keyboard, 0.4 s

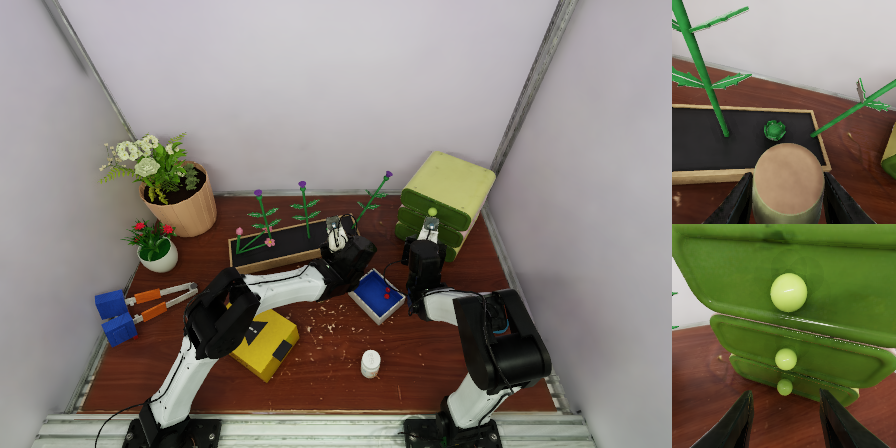R 231 746 556, 28 32 90, 96 -1 -29, 50. L -5 763 572, -10 39 92, 97 -16 17, 51. Camera 877, -1 77 64, 100 2 0

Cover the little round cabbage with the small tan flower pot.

R> d1 f1 x1 L> f6 w7 i2 q2 j6 x5
